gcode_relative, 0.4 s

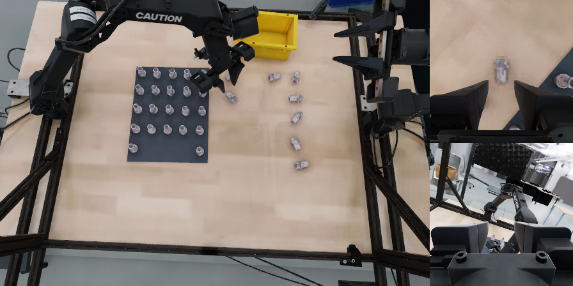R 6 -213 358, 2 100 -8, 94 1 35, 35. L 82 -32 50, -28 -25 -93, -66 75 0, 34. Camera -296 -3 768, 28 0 -96, 4 -100 1

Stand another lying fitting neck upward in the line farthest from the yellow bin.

T1 G91 G1 X0.0 Y0.0 Z0.0 A0.0 B0.0 C0.0 S35.2
T2 G91 G1 X-3.1 Y-2.2 Z-20.2 A0.0 B0.0 C0.0 S35.0
